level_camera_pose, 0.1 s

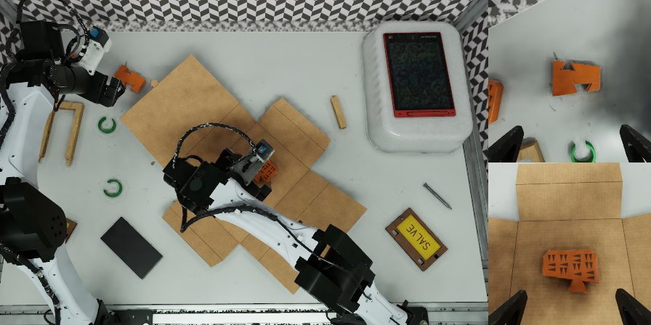R 25 790 180, 46 76 46, 71 0 -70, 87. L -322 760 389, 18 89 42, 90 2 -44, 92. Camera 851, 1 97 25, 100 -1 0
R506698295546576546571500430087 L419690347518589542590502456092

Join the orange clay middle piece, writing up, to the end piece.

R506698295546576546571500430086 L422694348521589540588500453092
